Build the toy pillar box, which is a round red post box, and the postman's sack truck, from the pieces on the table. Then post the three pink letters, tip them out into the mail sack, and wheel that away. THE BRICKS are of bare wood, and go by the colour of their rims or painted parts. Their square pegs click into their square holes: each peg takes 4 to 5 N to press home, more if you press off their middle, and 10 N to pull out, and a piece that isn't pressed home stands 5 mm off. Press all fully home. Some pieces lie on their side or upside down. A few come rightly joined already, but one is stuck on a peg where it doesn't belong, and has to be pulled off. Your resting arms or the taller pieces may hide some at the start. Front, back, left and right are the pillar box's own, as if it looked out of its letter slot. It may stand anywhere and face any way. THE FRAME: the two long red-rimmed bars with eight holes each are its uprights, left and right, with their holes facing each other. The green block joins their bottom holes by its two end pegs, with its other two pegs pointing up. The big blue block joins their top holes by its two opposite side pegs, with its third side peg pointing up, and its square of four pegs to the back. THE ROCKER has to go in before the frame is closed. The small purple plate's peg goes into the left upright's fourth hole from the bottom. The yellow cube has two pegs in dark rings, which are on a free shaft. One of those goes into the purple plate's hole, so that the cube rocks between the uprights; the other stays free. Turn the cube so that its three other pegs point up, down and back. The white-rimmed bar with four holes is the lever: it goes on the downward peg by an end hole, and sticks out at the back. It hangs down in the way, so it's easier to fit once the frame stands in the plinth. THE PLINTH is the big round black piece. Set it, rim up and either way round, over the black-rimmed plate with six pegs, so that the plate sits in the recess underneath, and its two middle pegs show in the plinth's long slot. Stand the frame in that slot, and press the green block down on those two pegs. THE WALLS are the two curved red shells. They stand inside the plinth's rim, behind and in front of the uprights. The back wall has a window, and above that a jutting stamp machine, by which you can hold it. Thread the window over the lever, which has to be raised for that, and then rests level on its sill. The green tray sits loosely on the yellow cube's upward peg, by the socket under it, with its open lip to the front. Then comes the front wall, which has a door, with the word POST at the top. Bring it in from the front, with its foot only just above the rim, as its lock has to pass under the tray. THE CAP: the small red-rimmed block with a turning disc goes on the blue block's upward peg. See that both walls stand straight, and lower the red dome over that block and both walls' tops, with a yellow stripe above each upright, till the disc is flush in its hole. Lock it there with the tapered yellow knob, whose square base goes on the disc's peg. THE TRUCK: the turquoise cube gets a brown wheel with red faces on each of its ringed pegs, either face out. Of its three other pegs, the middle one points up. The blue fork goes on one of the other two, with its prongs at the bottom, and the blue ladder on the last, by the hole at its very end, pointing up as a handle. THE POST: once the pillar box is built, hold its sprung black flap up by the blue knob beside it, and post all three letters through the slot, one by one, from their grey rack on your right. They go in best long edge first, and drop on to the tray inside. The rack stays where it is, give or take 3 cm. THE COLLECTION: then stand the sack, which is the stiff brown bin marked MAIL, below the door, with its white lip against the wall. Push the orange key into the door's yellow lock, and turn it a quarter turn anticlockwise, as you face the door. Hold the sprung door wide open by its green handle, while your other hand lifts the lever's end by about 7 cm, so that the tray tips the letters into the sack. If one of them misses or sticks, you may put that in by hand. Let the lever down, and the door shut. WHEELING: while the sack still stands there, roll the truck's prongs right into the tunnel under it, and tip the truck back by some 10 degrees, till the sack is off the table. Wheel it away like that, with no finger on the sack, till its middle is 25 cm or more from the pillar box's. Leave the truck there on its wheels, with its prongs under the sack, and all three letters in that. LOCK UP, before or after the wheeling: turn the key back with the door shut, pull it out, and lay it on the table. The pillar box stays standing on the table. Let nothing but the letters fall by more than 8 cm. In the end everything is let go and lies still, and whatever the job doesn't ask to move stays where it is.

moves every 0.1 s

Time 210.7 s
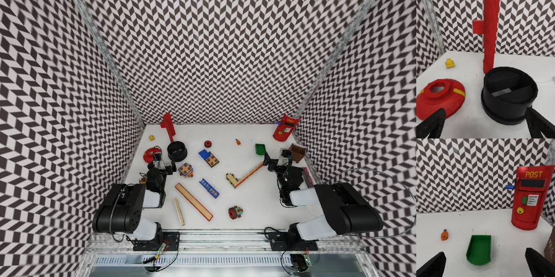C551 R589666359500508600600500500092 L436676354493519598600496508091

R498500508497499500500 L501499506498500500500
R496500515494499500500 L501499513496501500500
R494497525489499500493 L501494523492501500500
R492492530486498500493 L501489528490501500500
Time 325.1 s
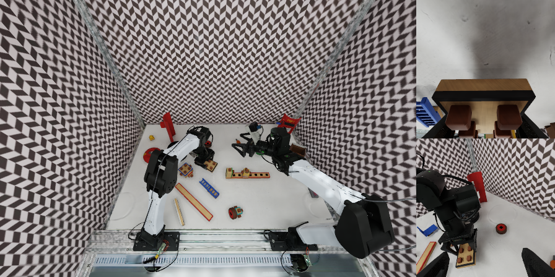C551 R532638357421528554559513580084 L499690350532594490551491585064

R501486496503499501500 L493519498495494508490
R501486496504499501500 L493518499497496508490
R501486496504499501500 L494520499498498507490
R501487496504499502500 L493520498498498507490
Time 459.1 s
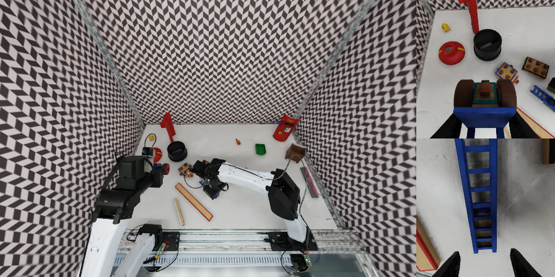C551 R507692311505600498570498572058 L443642318504571571600498496052

R497513505500500503500
R495511505501500504500
R494510505501500504500
R494509505501500503500
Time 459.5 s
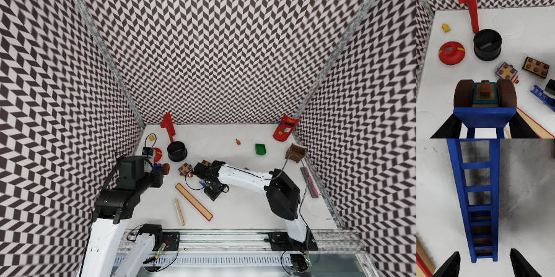C551 R508695311505600498570498572058 L443642318504571571600498496052

R494508506500500503500
R495508505
R496509505
R496510503
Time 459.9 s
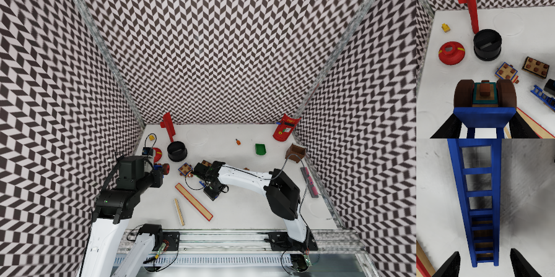C551 R507696311503600499570499572058 L443642318504571571600498496052

R496509503
R497508503
R498508503
R497508503
R497508503
R497507503
R497507503
R497507503
R497507503
R497507503
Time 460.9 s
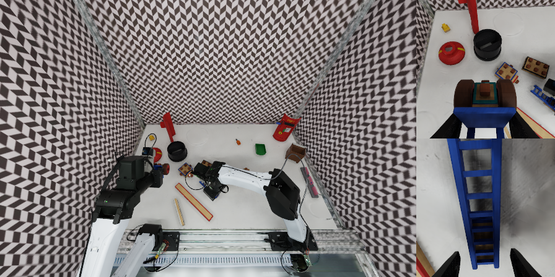C551 R506696312503600499570499572058 L443642318504571571600498496052

R498507503
R498507502
R499507500
R499507499
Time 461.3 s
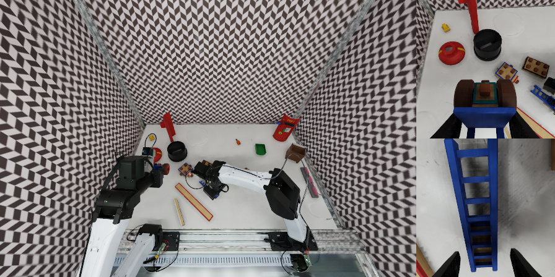C551 R506697313501600499570500572058 L443642318504571571600498496052

R500506499
R500506499
R500506499
R500507499
R500506499
R500506499
R500506499
R500506499
R500506499
R500505499
R499503499
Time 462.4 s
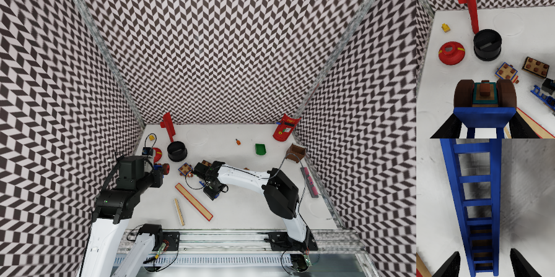C551 R506698312502600498570500572058 L443642318504571571600498496052

hold
hold
R499500501501500501460
R500500501501500501460
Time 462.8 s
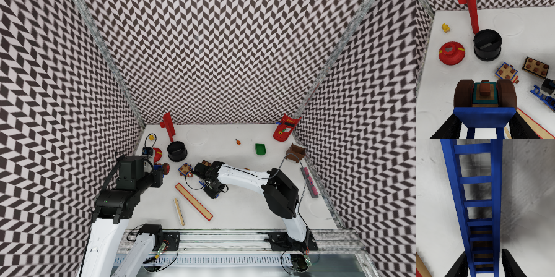C551 R506698312502600498570500572035 L443642318504570571600498496052

R500500501500500500461
R501500500500500500470
R501499499500500500470
R501499499500500500470
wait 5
R501496500
R500493500
R500488499
R499483499
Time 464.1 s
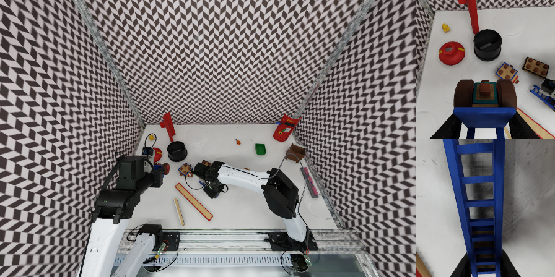C551 R506698312502600498569500572031 L443642318504570571600498496052

R499477500
R498472501
R500468503501500503490
R502464504501499504490
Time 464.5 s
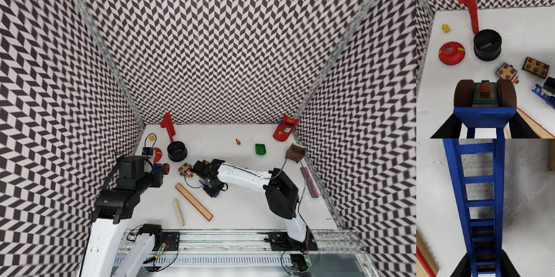C551 R506695312503600498569500572031 L443642318504570571600498496052

R503457507502497508490 L504499504501502500490
R503451511504495512490 L507498507501505499490
R506445514506493517490 L512496513503508499490
R508444515507491519490 L516493517505510498490
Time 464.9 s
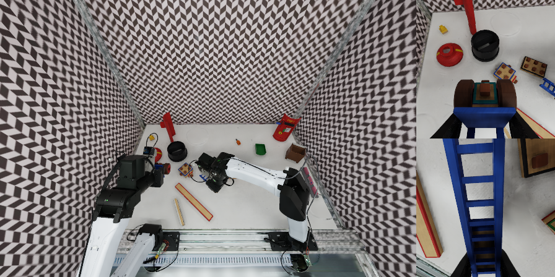C551 R508682316492600500566505575031 L444642319507570571600499492052

R512442515510489521490 L523490525507515498490
R512440516513487523490 L529487529509519497490
R515436514517484525490 L539482536513525496490
R517430514521482527490 L547478541516530495490
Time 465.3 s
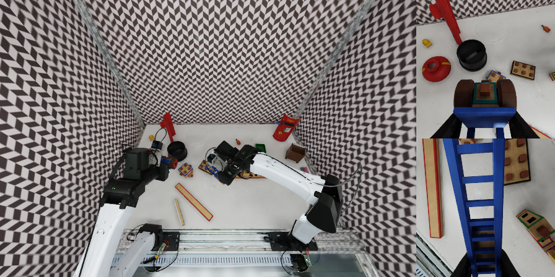C551 R515668320475597507559509580031 L450641326517568571598498479052

R518429511525481526490 L553475541519533495490
R519430509528481525490 L555472539521535495490
R516437506530481523490 L556471535523535495490
R514443505530480521490 L555471532524535495490
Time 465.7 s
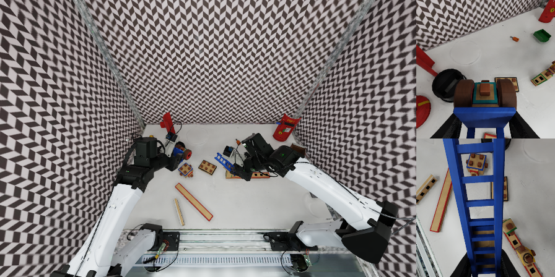C551 R526647322449582525544500590031 L467638339544558569584499446052

R498466512527476521490 L554482527525535495490
R484485521524472521490 L553491523526535495490
R474504525521468521490 L551505515527535495490
R471509526521466522490 L550521508526535495490
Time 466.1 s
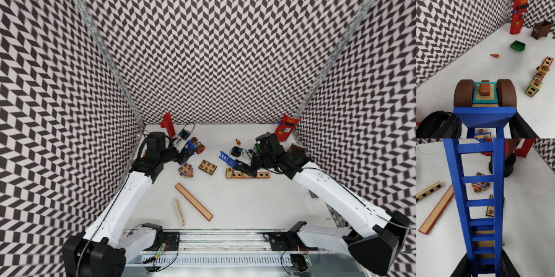C551 R527647327434570526527491596031 L479638347564544563567508426052

R476505522523468524490 L544525498525533495490
R481499518525469525490 L540522492526532495490
R487493512525473524490 L533514486526528494490
R490490509524475523490 L529511482525526494490
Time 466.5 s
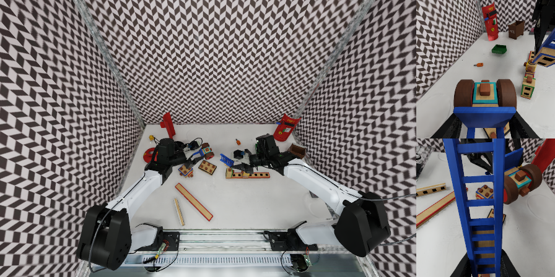C551 R524656334416552514504479598031 L492651346583532547541522412052

R494490504522479520490 L523509480522523494490
R496491502520481518490 L519508479520520495490
R498491499518484516490 L515508479517518495490
R499492499516486514490 L512509478515516496490
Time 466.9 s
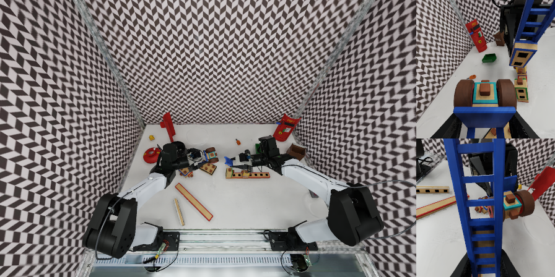C551 R524657335408538508494465593031 L497655342590522537528536411052

R500492498514488513490 L510509479512514497490
R501493498512490511490 L508509480510512497490
R501494497510491510490 L507509481508511497490
R501494497509492509490 L506510482506510498490
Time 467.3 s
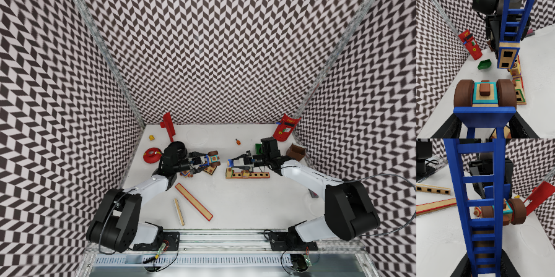C551 R526658335405531505491456590031 L499656338594517531521543412052

R497495496507492508490 L505510483505509498490
R494496495506493507490 L504510483504509498490
R491496495505494505490 L503510484503508499490
R491496496504496504490 L502511485502507499490
